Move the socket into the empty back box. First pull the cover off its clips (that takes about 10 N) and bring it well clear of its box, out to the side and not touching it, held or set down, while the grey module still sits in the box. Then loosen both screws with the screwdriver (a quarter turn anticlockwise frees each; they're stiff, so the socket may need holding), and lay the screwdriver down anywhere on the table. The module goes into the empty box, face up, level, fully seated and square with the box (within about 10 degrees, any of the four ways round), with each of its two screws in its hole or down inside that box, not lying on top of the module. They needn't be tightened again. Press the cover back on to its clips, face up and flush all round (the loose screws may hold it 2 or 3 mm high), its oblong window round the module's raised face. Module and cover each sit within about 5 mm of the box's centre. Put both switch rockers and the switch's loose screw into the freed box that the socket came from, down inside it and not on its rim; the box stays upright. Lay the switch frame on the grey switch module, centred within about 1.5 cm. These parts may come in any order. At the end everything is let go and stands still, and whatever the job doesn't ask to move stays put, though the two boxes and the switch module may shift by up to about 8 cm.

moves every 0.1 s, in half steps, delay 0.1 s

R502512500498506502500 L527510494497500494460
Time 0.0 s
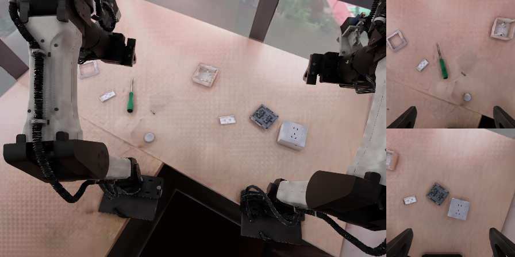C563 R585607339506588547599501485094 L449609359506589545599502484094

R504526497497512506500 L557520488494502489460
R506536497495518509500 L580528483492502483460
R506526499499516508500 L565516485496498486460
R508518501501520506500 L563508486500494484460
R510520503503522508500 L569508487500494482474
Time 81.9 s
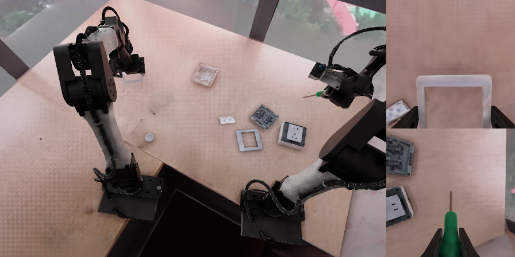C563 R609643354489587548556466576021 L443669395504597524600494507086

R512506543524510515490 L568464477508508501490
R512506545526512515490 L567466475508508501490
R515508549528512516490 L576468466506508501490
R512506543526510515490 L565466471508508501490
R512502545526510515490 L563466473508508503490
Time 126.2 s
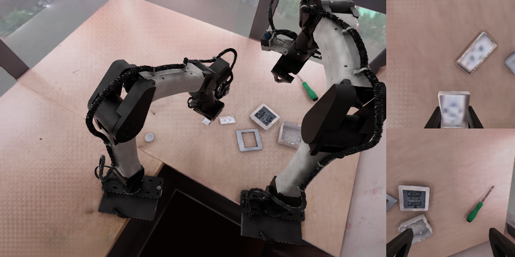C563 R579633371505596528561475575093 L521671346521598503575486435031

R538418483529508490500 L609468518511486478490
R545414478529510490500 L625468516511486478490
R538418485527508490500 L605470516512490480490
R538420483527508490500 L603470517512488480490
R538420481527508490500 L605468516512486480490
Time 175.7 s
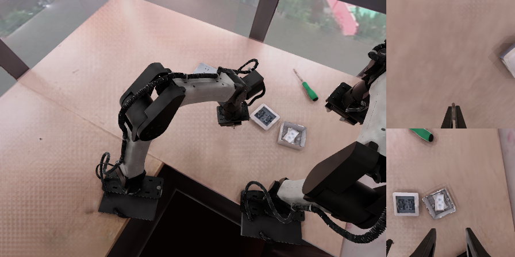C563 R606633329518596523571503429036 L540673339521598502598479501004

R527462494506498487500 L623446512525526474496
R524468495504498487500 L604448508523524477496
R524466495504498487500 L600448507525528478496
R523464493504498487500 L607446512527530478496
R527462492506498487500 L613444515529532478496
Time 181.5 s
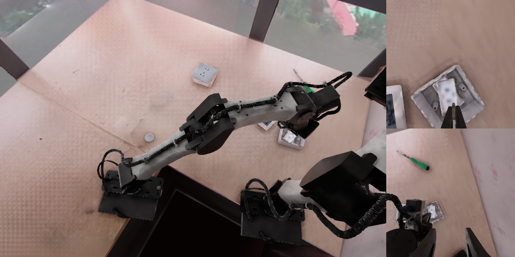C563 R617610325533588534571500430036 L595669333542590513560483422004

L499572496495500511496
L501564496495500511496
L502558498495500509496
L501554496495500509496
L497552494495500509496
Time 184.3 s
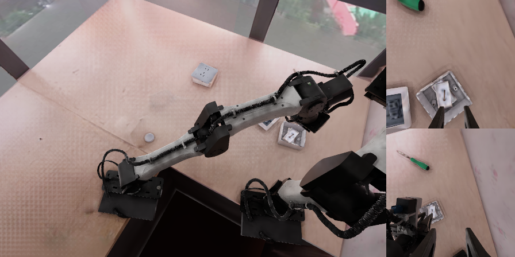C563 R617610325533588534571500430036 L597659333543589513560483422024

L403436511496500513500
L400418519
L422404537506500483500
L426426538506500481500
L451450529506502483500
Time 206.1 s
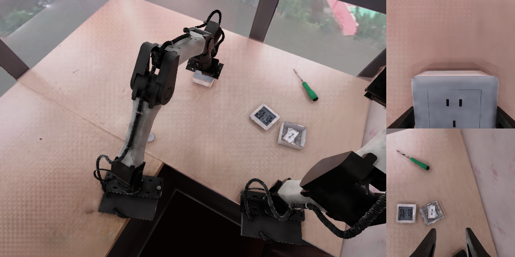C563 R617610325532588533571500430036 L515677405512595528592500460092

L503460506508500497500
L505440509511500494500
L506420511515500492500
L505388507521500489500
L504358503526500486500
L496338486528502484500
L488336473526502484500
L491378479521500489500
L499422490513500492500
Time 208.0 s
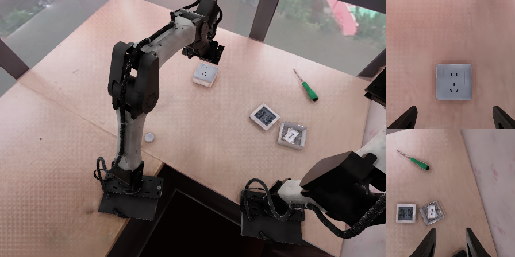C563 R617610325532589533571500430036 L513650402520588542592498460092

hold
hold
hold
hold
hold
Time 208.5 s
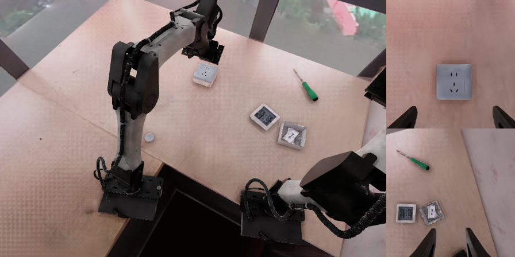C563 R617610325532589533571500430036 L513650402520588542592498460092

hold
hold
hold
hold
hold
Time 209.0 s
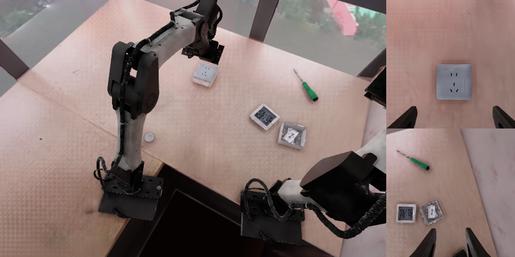C563 R617610325532589533571500430036 L513650402520588542592498460092

hold
hold
hold
hold
hold
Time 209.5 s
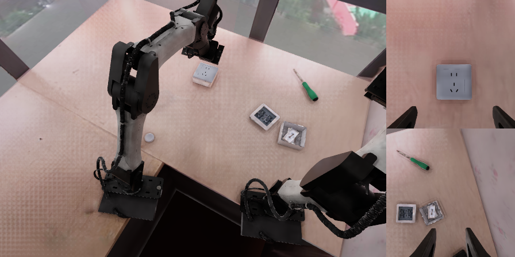C563 R617610325532589533571500430036 L513650402520588542592498460092

done
